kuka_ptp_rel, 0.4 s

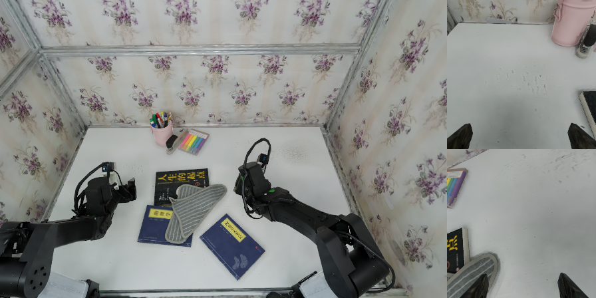R joints 28 85 46 -8 17 39, 366 -164 105, 73 5 -68, -20 -94 -28, 63. L joints -4 86 25 34 -7 -3, 388 297 85, 89 6 -45, 6 -100 -1, 93. Camera -137 -62 876, 65 -2 -76, -2 -100 1

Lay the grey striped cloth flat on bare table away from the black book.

R: PTP_REL {A1 3.01, A2 7.45, A3 7.29, A4 -6.45, A5 -4.49, A6 8.47}
R: GRIP(50.4)
